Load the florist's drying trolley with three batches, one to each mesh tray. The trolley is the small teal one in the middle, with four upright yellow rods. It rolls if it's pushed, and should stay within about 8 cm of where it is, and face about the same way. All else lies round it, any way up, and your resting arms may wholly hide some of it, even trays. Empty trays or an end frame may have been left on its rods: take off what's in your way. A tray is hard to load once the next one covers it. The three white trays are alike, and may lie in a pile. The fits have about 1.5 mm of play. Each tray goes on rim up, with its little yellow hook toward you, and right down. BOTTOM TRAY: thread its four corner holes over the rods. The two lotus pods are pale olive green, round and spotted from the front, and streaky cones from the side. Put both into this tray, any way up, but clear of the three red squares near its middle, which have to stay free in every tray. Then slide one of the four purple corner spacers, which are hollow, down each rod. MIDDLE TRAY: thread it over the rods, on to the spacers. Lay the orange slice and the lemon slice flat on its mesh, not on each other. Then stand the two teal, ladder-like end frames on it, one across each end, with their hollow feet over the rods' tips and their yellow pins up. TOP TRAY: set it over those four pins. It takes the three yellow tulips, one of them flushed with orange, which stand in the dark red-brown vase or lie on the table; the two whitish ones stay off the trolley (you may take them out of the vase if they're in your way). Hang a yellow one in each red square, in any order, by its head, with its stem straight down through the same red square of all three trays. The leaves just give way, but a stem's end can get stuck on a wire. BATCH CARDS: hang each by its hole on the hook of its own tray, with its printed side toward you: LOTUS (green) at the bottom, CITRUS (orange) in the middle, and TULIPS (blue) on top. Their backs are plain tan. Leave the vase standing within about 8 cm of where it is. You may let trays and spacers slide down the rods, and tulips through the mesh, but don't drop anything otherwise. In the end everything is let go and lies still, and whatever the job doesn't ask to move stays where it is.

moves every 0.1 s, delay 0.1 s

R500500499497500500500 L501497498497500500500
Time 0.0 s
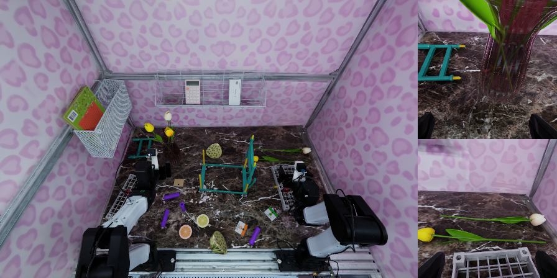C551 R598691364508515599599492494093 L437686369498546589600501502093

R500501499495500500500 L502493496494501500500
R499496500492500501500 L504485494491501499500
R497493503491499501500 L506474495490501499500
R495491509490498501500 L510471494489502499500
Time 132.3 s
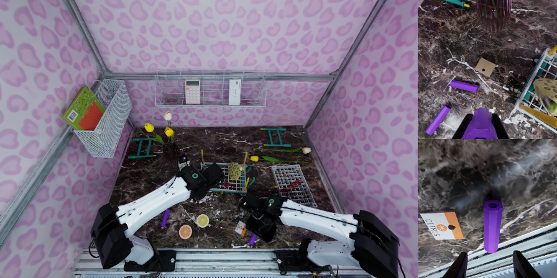C551 R547710294490599486583501444046 L473673338464577553589512544019

L517482534494511501490
L520490534495511499490
L520496531496511499490
L521495535498511498490
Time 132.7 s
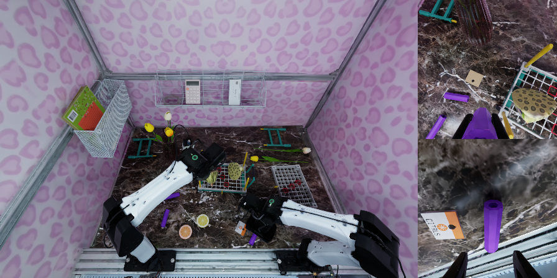C551 R547710294490599486583501444046 L478664349469579553592511537019

L522494538500511496490
L522493539501510496490
L522492541502510496490
L522492543503511496490
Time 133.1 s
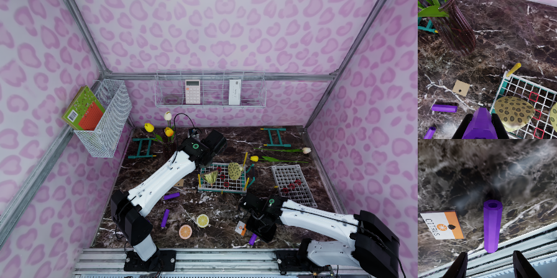C551 R547710293490599486583501444046 L483660359476580556595507530019

L519493541504510496490
L516495539505509496490
L514496536506507496490
L513497533506506496490
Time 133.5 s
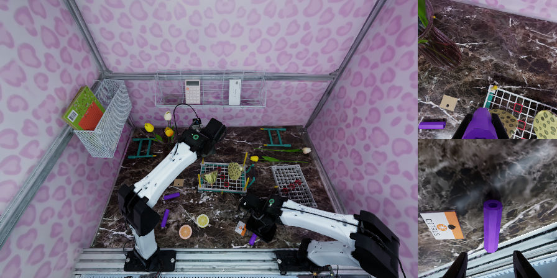C551 R547710293490599486583501444046 L487657370484579560597502523019

L511499527505504497490
L509505522504503498490
L508510518503503498490
L506513516502502499490
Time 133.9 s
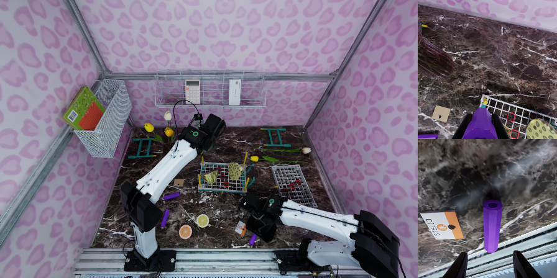C551 R547710293490599486583501444046 L489656375488577563598499520019

L503517513
L502518510
L502519507499501501490
L501517506
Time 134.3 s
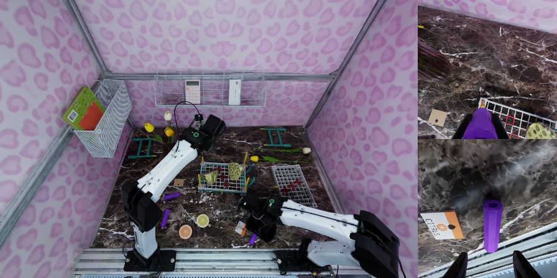C551 R547710293490599486583501444046 L489658376488576563598499520019

L501513506
L501511506
L501506507
L502503507
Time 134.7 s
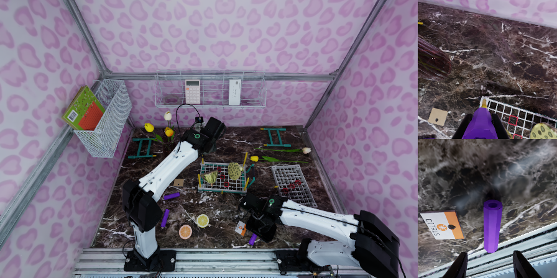C551 R547710293490599486583501444046 L489661376487577562598500520019

L501504506
L501503505
L501503503
L501501502
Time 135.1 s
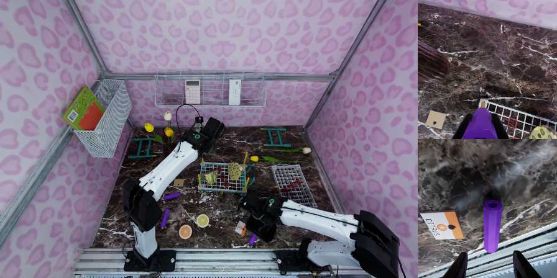C551 R547710293490599486583501444046 L489662377488577563598499520019

hold
hold
hold
hold
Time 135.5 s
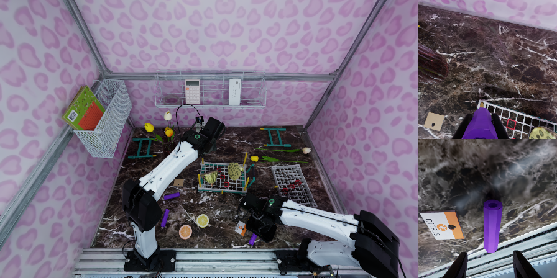C551 R547710293490599486583501444046 L490662378489576564598499519019

L499502500499500501490
L499504500
L498506501
L498508501
L499509501
L501508501
L502507501
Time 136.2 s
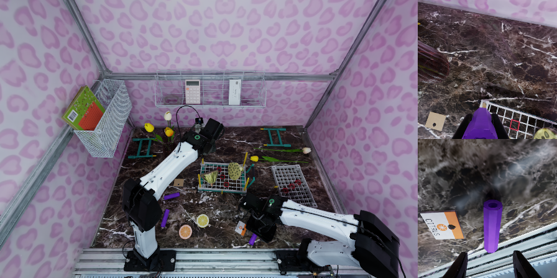C551 R547710293490599486583501444046 L489665378487577563598500519019

L502506501
L501506501
L501506500
L501503500
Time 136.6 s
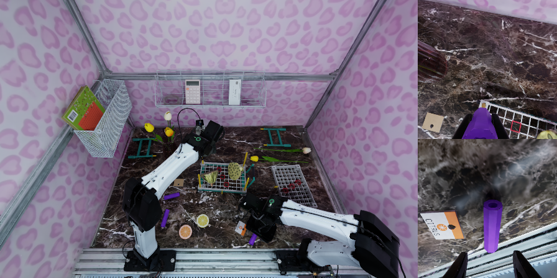C551 R547710293490599486583501444046 L489668378488577562598501519019

L500502501
L500502500
L500501500
L500500500
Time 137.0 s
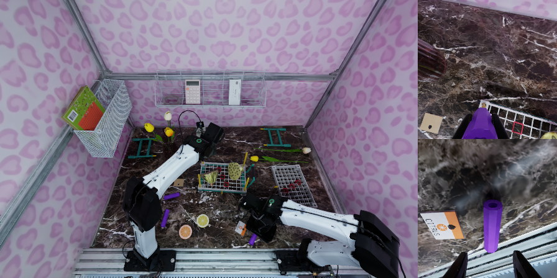C551 R547710293490599486583501444046 L489671378487578562598501519019

L500499500
L500498500
L500495500
L500493500
